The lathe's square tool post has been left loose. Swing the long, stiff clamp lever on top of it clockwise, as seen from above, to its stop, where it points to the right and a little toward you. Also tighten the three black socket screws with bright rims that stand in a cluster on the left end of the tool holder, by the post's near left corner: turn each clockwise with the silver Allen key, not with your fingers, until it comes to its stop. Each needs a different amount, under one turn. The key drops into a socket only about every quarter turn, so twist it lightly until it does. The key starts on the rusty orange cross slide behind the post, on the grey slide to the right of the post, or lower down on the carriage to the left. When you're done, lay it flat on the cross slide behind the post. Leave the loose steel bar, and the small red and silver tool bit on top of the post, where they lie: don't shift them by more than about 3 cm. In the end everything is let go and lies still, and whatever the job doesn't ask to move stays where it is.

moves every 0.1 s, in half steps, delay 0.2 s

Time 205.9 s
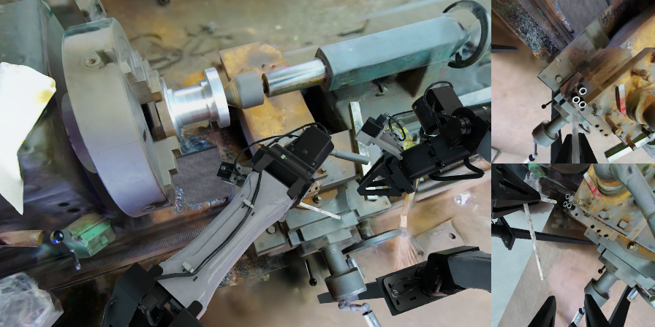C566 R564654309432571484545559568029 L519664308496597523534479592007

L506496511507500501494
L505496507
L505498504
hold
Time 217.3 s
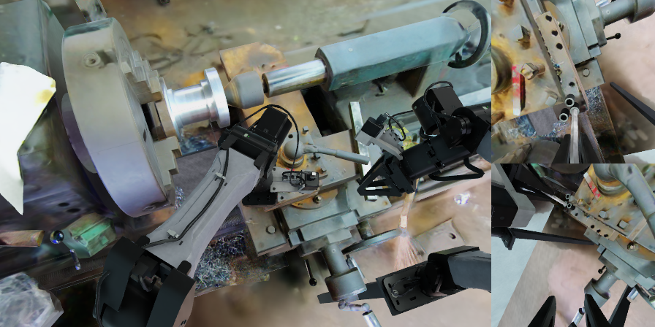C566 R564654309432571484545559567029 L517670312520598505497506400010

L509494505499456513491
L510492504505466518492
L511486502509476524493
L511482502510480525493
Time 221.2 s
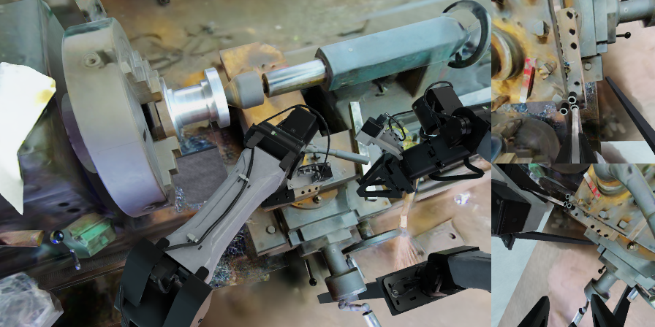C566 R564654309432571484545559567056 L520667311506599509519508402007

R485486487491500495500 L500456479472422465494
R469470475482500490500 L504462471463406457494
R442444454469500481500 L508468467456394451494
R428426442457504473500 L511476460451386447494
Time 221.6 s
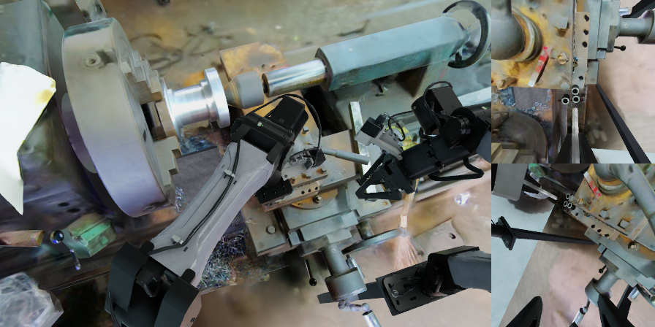C566 R563654308432571482545560567056 L518661312513599507541501409007

R419420429444508464500 L518480465452380442494
R420422422433514455500 L524478473455376439494
R425436421435516453500 L529474483456374435494
R432446422437516453500 L531470492459372432494
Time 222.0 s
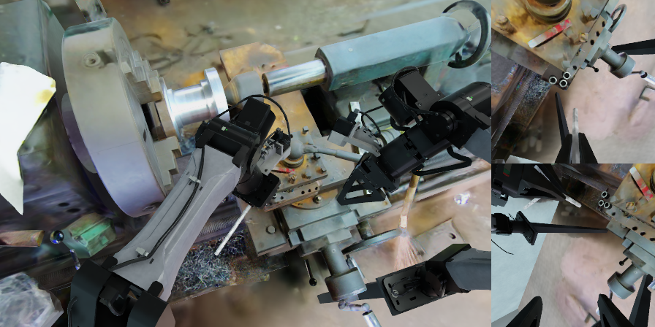C566 R549641299439572467546566559056 L514660305532595499580473446007

R453482435454516465500 L533468499460374433494
R465510446469514475500 L532466506461376432494
R482516466479512484500 L532462515466386436494
R488514484488508492500 L528462519469398441494
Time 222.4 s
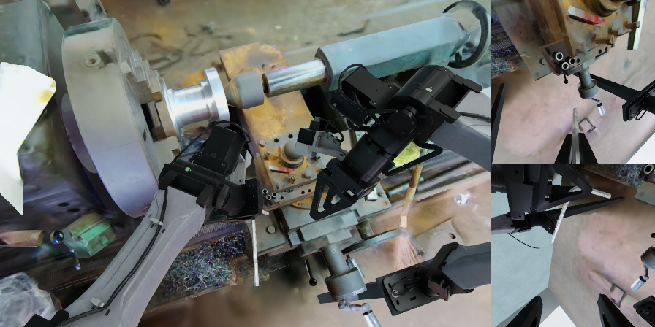C566 R537634289451572451560569541056 L512660298551585509585448508007

R490504496496506499500 L529462525477418451494
R490504496 L527466524482436457494
R491502495 L524472524489458470494
R493502496 L521478521497474479494
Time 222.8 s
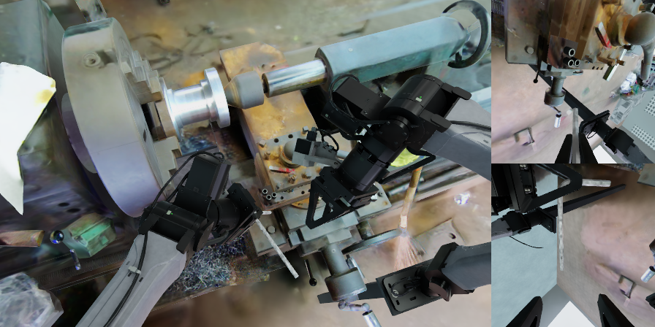C566 R536635286453572449566567534056 L512658297560576525557437553007

R494502495 L521480518502486486494
R495500496 L519484514504492490494
L518484513504496493494
L518486513505498494494
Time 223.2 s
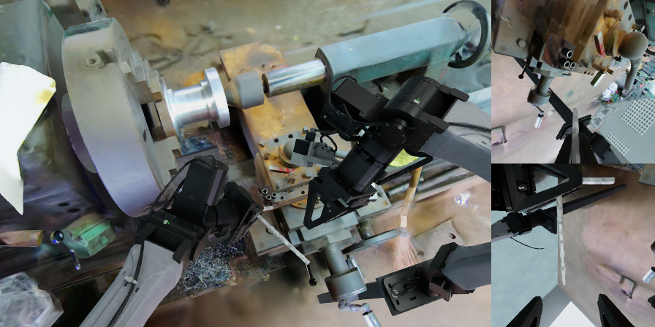C566 R535636286453572449566567533056 L513657298562572530544436563007

L515488510504500495494
L511490509
L505494507
L503496505
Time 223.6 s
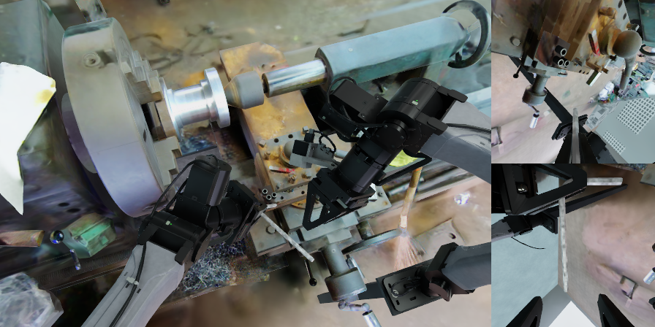C566 R535636286452571449566568533056 L515656299563570532542434562007

L503496505
L502498504
L502498504
L502498504
hold
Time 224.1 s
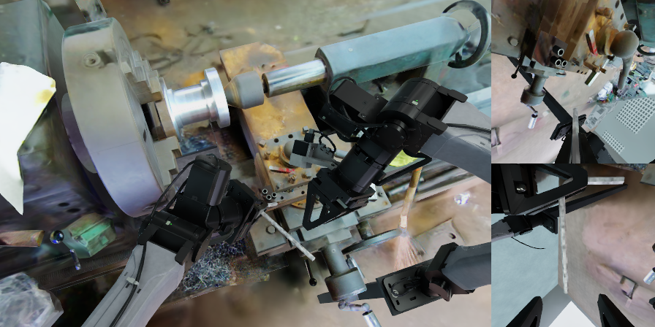C566 R535636286452571449566568533056 L515655299564570532541433562007

hold
L500508497
L500508497
L500506497
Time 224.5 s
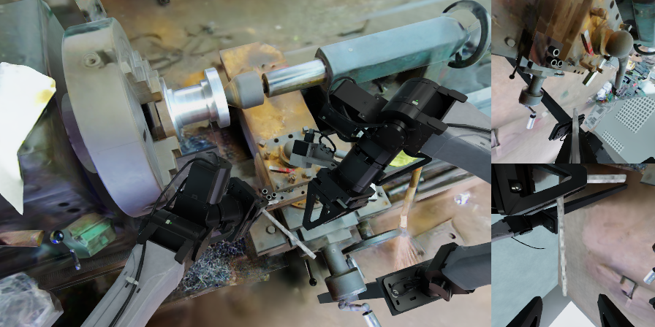C566 R535636286452571449566568533056 L515654300564569533541433561007

L500504497
L500504497
L498504499
L498504499
R491506492 L498502499
R482512484499498502500
R476518479
R470522482
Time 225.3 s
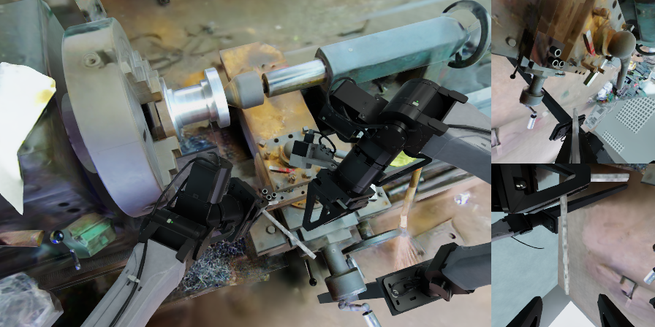C566 R535636285452571449565568534056 L515655300564570533541433562007

R469524486
R469524486
R470526489502504504500
R470526489502504504500
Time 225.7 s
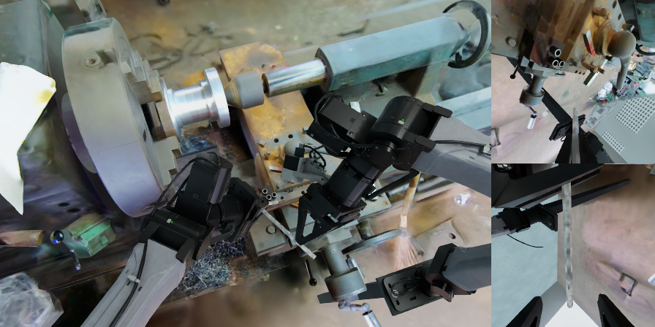C566 R531640279454571446566567534056 L515655300564570533541433562007

R476518497503504505500
R482508505503504505500
R486502509505504504500
R491500508505504504500
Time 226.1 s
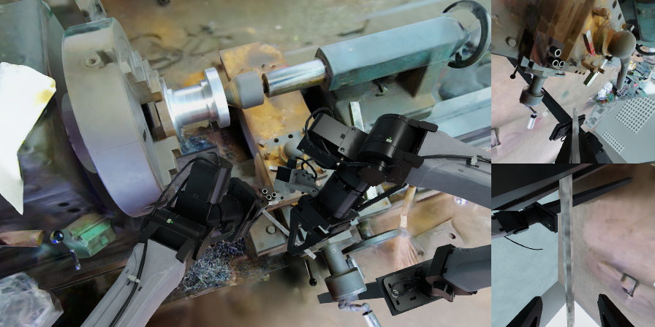C566 R529643277454571446566568533056 L515655300564570533541433562007

R493500508
R495502506
R496504507
R499506504
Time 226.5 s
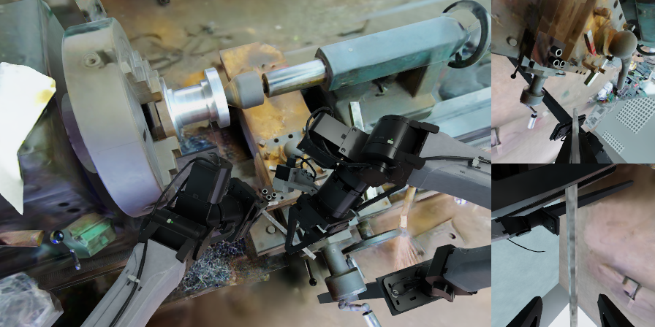C566 R528643277452570448565569533056 L515655300564570532542433562007

R499504504
R500504503
R500502503
R500502503
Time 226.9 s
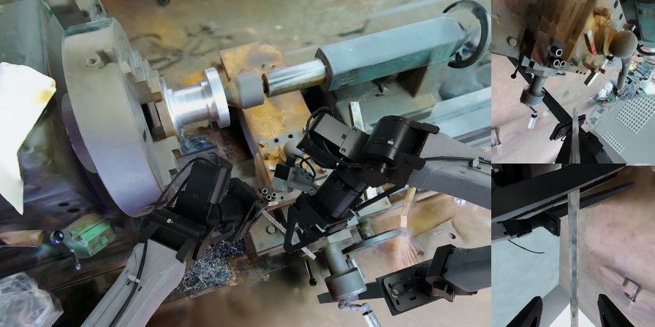C566 R527643277451570448564569533056 L515655300564570532542433562007

R502502501
R500502503
hold
R502502501501500498460
R502502501500500500460
R500500500500500500463
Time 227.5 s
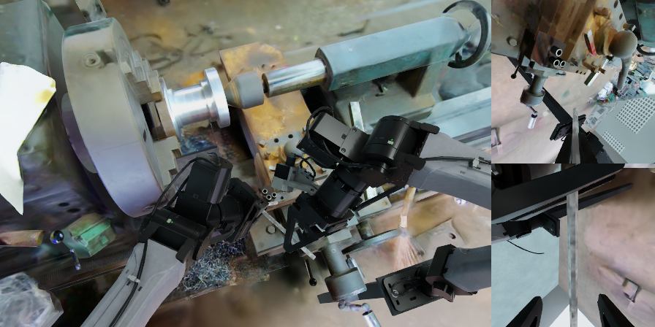C566 R527643278452571448565569533037 L515655300564570532542433562007

R500500500498500499483
R498496499499498502492
R498496499499498502492
R498496499497498500492
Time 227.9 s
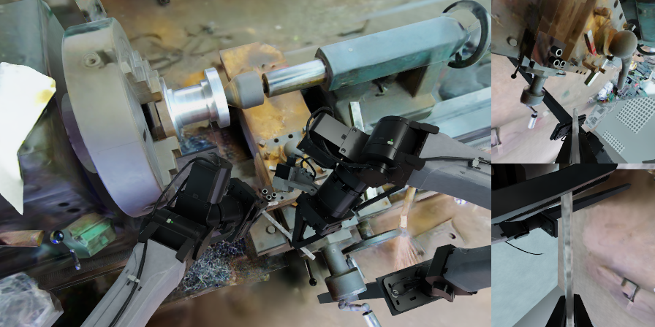C566 R528644278452572449566568534008 L515655300564570532542433562007

R498496499
R498496499
R497496500
R496496499
R496496499
R497496500
R497496500
R497496500
R497498500
hold
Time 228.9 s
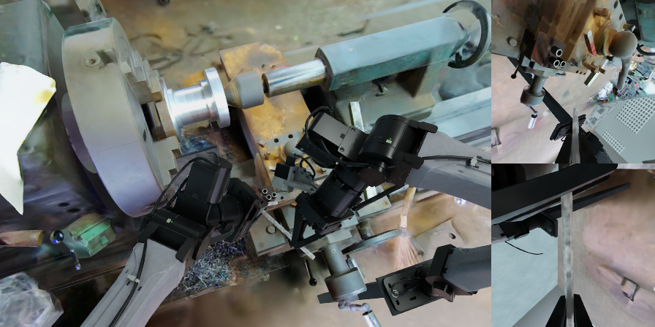C566 R528644278453572449566567534008 L515655300564570532542433562007

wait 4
L501500498501500498529
L501500498501500498529
L501500498501500498521
hold
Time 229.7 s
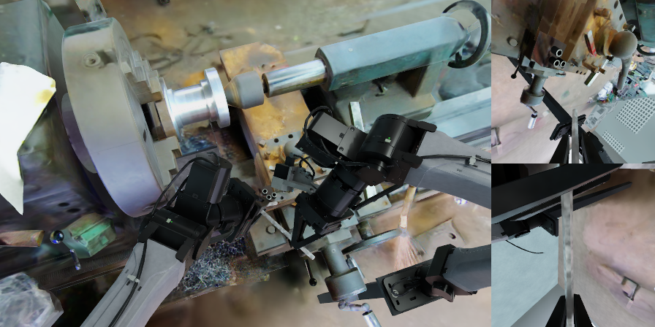C566 R527643278453571447565568533008 L515655300564570532542433562024

R503504503
R503504503
R503504503 L485486490
R503504503 L470470482
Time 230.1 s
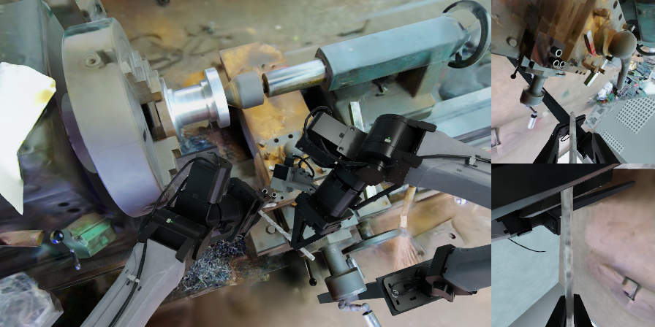C566 R527643277452570447564569533008 L515655300564570533541433562034

R503504503 L448448471
R503504503 L433436458
R503504503 L436438457
R503504503 L451444459494506500500
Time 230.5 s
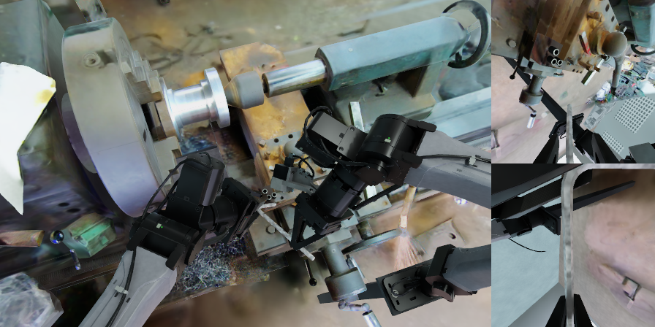C566 R527643277452570447564569533008 L511650299564569535540432561034

R509508526513496501493 L474468466492508501500
R516512549522488506493 L485486471492506501500
R524518585540474511493 L494494476492506501500
R533524614552462514493 L497492482494504498500
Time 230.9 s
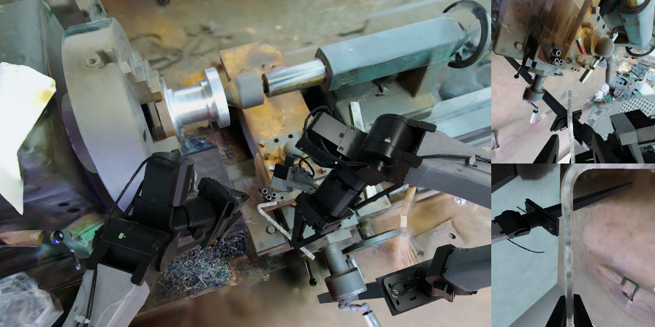C566 R528643279452571448564568535008 L504643296563569536540431560034

R543532630563450516493 L496490486497504497500
R550536637569442515493 L498488487
R555538638573436514493 L498488490
R553536640573432511493 L498490493
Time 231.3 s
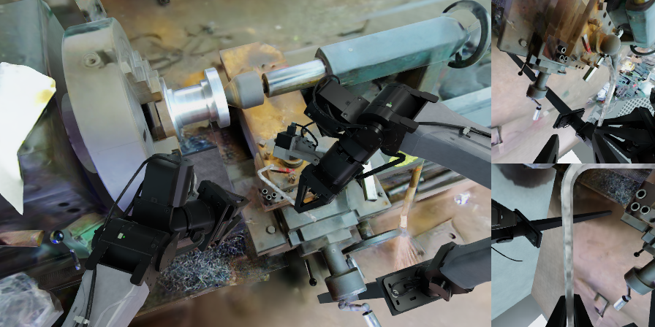C566 R532647301452580464551559562008 L504643294563570533541433562034

R552534635568430507493 L500492497
R547534634564430503493
R542532616555434498493
R538528600546440493493
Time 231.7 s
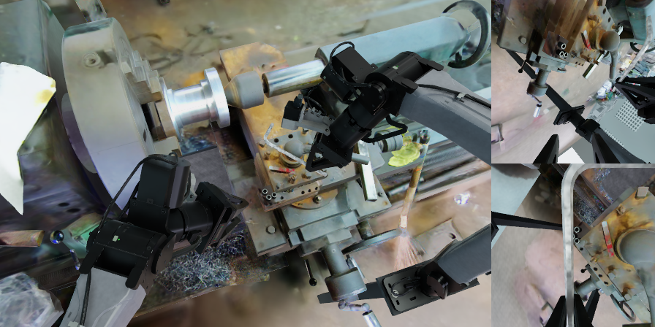C566 R539651324455587480528535590008 L504642293564569532541433561034

R535526594542442489493
R536524595540442487493
R544530610541438483493
R552536620543434479493
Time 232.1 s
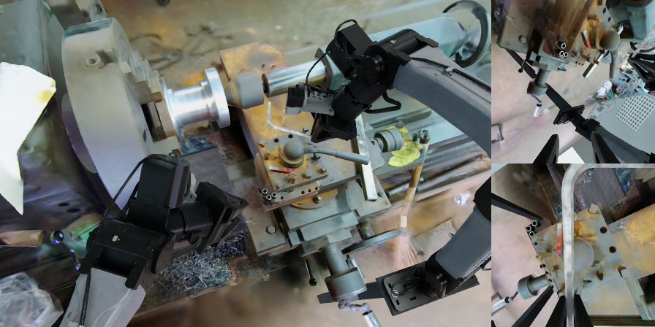C566 R543654341461592491503511599008 L504642293564569532541433561034

R554550627541434475493
R553562621538434472493
R540582588521448470493
R528594559505462473493
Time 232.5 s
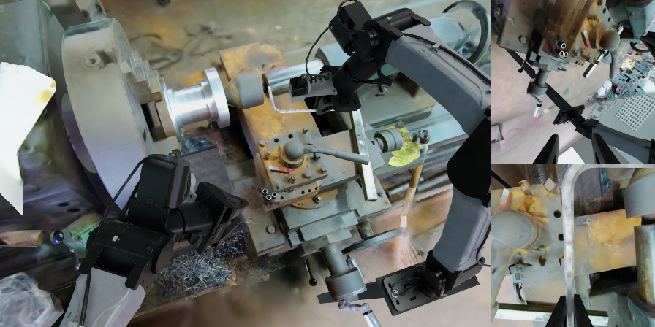C566 R549660362471596502476491597008 L504642293564569532541433561034

R515590534497476476493
R513578522493484481493
R509550511495490488493
R509526505497494492493
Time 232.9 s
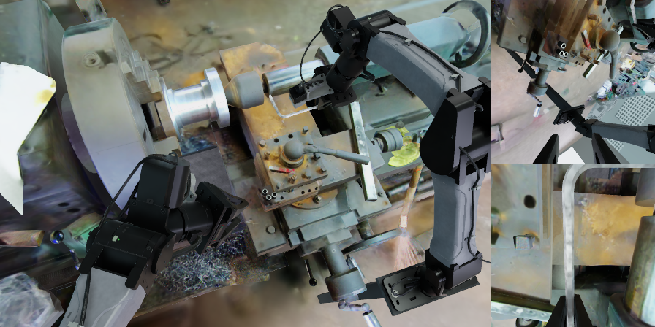C566 R552672369481598500462493592008 L504642293564569532541433561034

R508512499497494495493
R507510498498496496493
R507512495497496495493
R508514494495496496493
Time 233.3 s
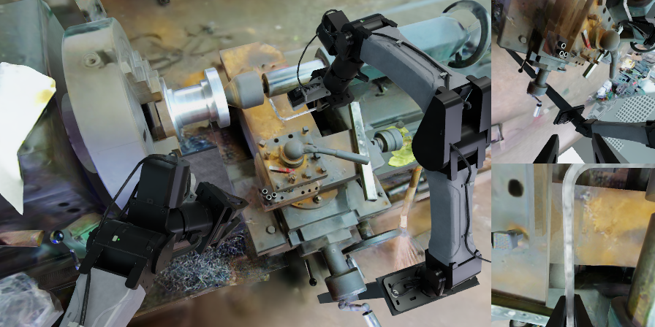C566 R552675371483599500460493592008 L504642293564569532541433561034

R507514495495496496493
R505512494495498496493
R505510494
R504502495
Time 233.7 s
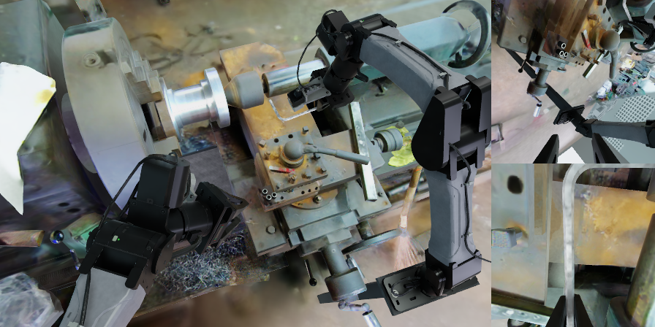C566 R553676371484599499459494591008 L504642293564569532541433561034

R502498494
R501498496
hold
hold
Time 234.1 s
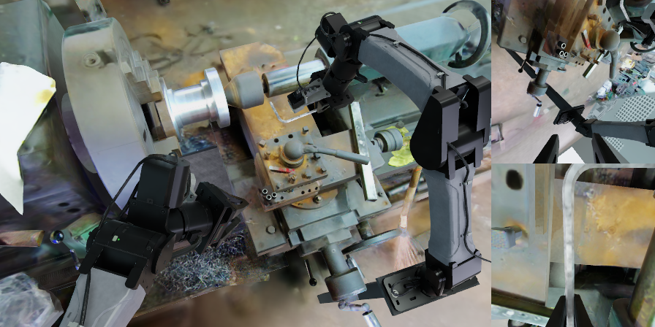C566 R553677371485599498459495591008 L504642293564569532541433561034

hold
hold
hold
R499524504498502496493
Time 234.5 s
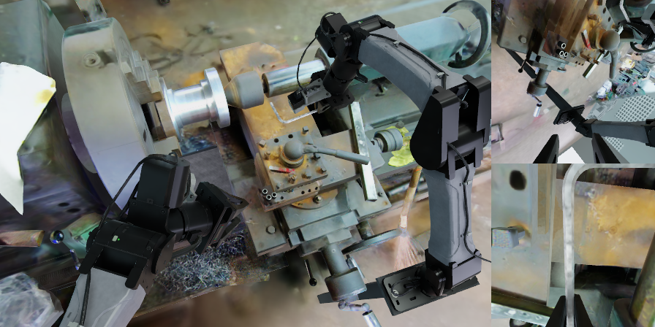C566 R553677370485599498459496591008 L504642293564569532541433561034

R501548508495502493493
R499570513495502490493
R498578514495504488493
R494572519501504490493
R489562528505506491493
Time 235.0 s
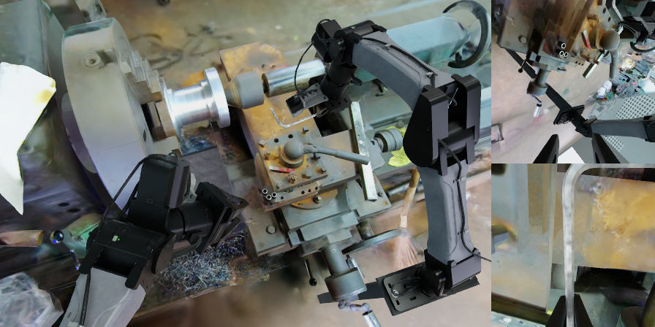C566 R554686370491599492459503591008 L504642293564569532541433561034

R484558531511506494493
R479558533512508495493
R481558531514508496493
R481558531514508499493
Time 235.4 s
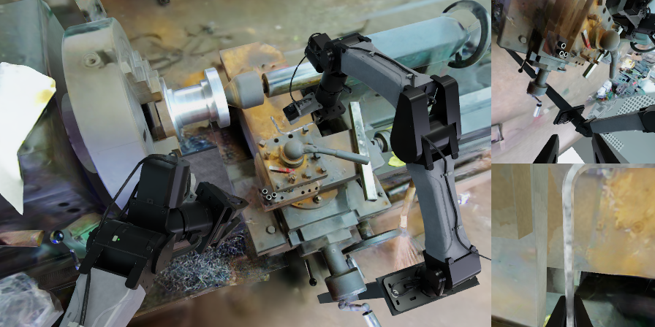C566 R555696373496600492460505592008 L504642293564569532541433561034

R481556534518508500493
R481558534521508503493
R481558528522508506493
R480558525523508507493
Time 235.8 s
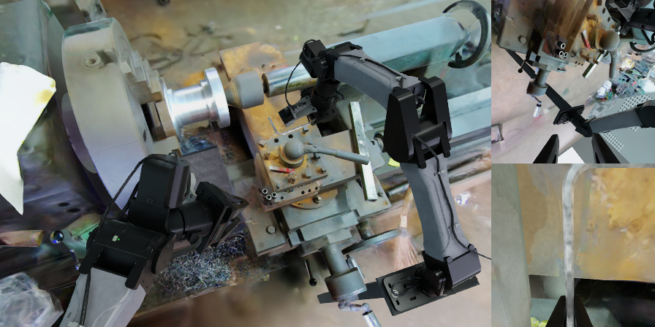C566 R554702376496600497462501593008 L504642293564569532541433561034

R479552530526508510493
R477544536528508511493
R473532540531508514493
R470526543531510516493
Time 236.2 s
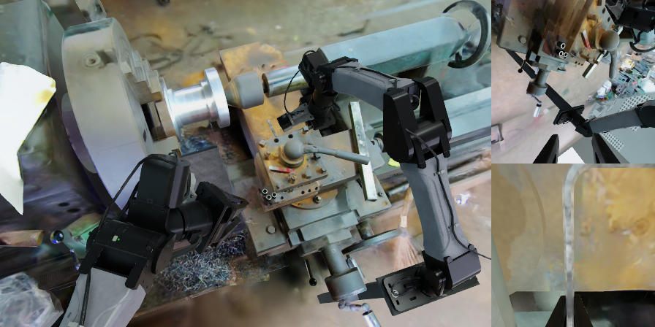C566 R554712378494600505465494593008 L504642293564569532541433561034

R473524540530510518493
R473520540530510518493
R472516542531508519493
R472514542531508522493
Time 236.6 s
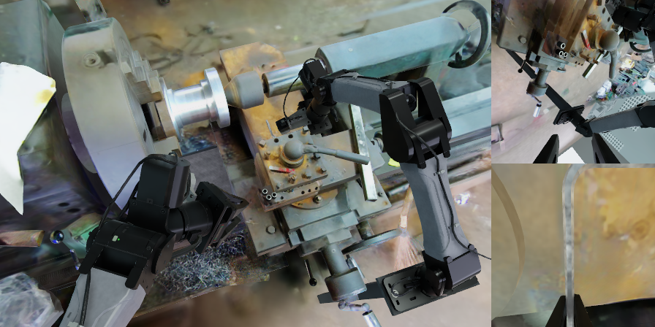C566 R552717381491599513467485593008 L504642293564569532541433561034

R473512543528508522493
R473512543528510522493
R476504537524508518493
R480502525518506516493
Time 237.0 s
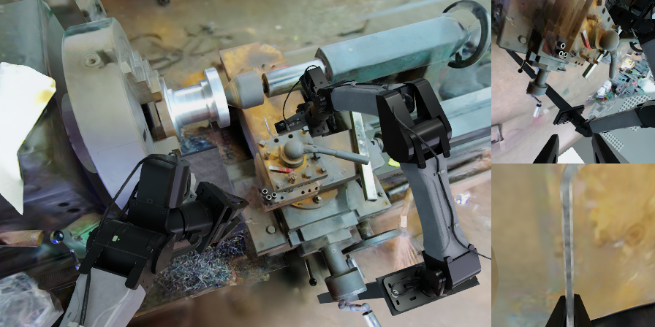C566 R551721384486597522470475592008 L504642293564569532541433561034

R486502517512506513493
R488504511508506512493
R489504506506504511493
R489504506505504510493
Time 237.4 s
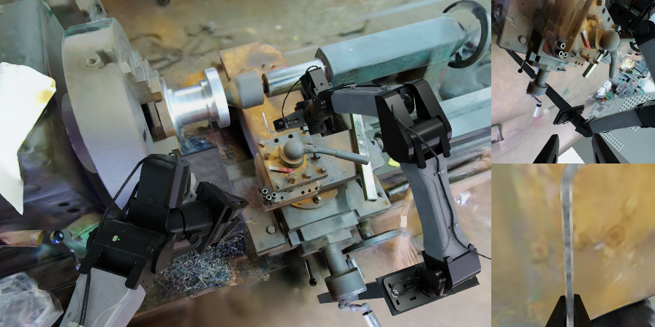C566 R549721387483594528472468591008 L504642293564569532541433561035

R489504504505504510493
R492504501503502508493
R493504499502500507493
R493504499
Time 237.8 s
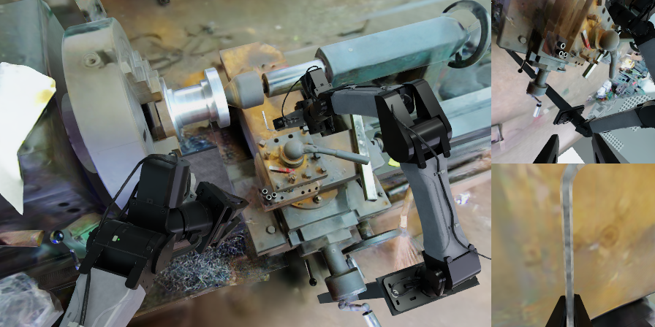C566 R549721388482594531474466590008 L504642293564569532541433561035

R494504498
R494504498
R494504498
R495504496
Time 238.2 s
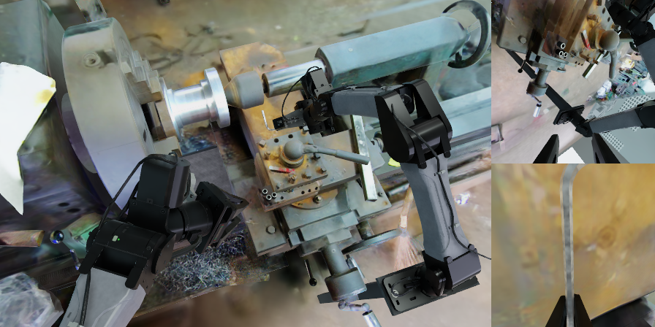C566 R549721388481593531475464590008 L504642293564569532541433561035

R495504496
R497504495
R497504495
R500504494
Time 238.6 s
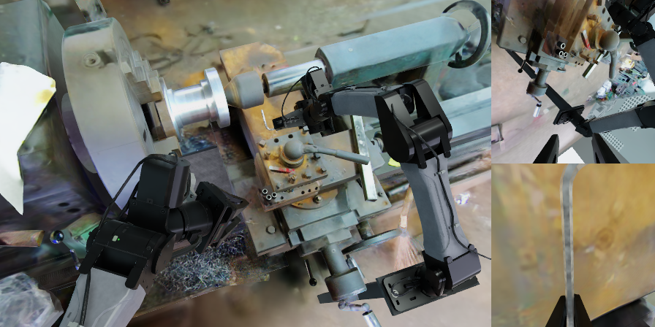C566 R548721388480593532475464590008 L504642293564569532541433561035

R501504496
R501504496498500499514
R501504496498500499513
R501504496498500499510
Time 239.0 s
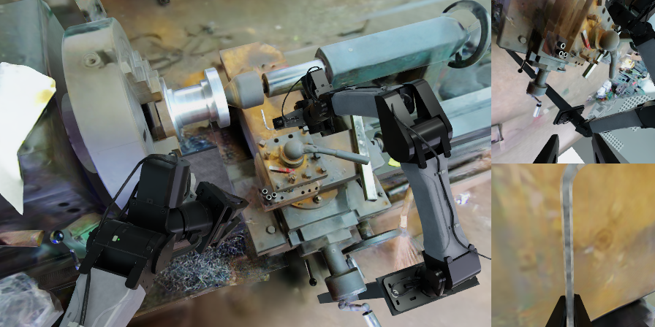C566 R548721388480593532475464590009 L504642293564569532541433561035

R505510488
R505510486494500498500
R505510486494500498500
R505510486494500498500
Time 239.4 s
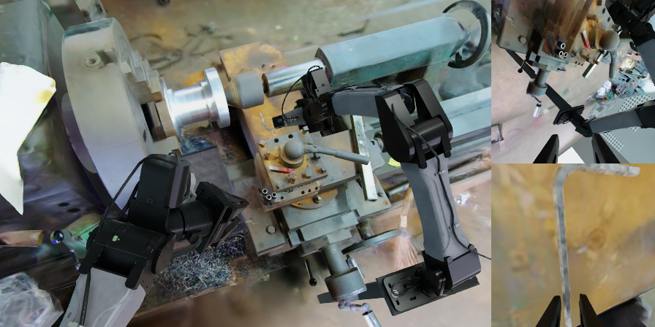C566 R548720389479592534476462589020 L504642293564569533541433561035

R505510486494500498500
R507502480490500494500
R510494474485498490500
R514486469481496486500
R515476465478496483500
R515468465475494480500
R514460469477492480500
R511452475480492480500
R510450477480490480500
